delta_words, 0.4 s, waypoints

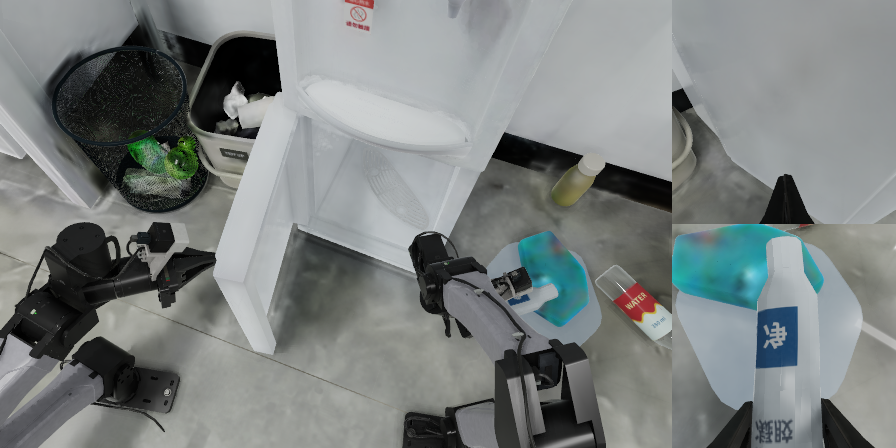R 296 868 284, 69 72 13, 25 -6 -97, 48. L -184 700 309, 91 25 34, 35 0 -94, 0. Camera 939, 1 88 47, 100 -1 0

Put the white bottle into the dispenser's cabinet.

R left 7 up 27 tipaway 3 close 42 L right 0 tipaway 0
